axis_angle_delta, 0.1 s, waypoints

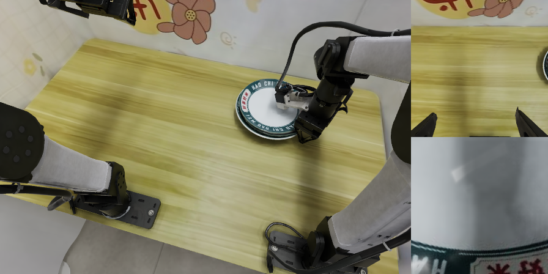R 306 -195 30, -4 -5 -100, 90 -43 -1, 62. L 277 276 300, 47 1 -88, 1 -100 -1, 92. Camera -79 -13 551, 49 14 -86, 26 -97 0

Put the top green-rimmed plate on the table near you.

right position: 1.3 2.2 2.0; rotation: 0.64 -0.09 -0.76 7.4; gripper: 6.1
left position: 0.0 0.0 0.0
